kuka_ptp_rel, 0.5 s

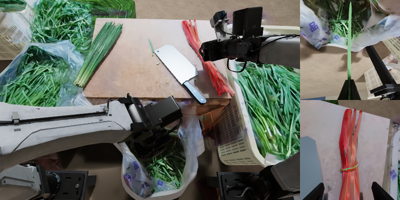R joints 9 108 66 -5 -5 -7, 479 -221 75, 65 20 -74, 30 -95 1, 76. L joints -63 104 60 -36 20 -93, 103 -18 22, -23 -29 -93, 48 -86 15, 5. Camera 40 11 561, 41 0 -91, 1 -100 0

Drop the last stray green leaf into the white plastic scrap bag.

R: GRIP(76.4)
L: PTP_REL {A1 0.22, A2 1.04, A3 -1.17, A4 2.37, A5 0.51, A6 -0.51}
L: GRIP(3.1)
